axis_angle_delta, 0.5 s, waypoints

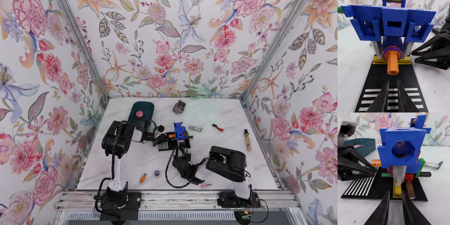R 278 -6 43, 95 11 -28, 12 -99 1, 25. L 342 75 37, 6 -93 -35, -100 -8 5, 19. Camera -124 71 882, 63 -1 -77, 0 -100 1

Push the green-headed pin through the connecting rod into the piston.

right position: -2.0 -0.8 0.4; rotation: -0.20 0.67 -0.71 1.2; gripper: 2.5
left position: 0.0 0.0 0.0; gripper: 1.8
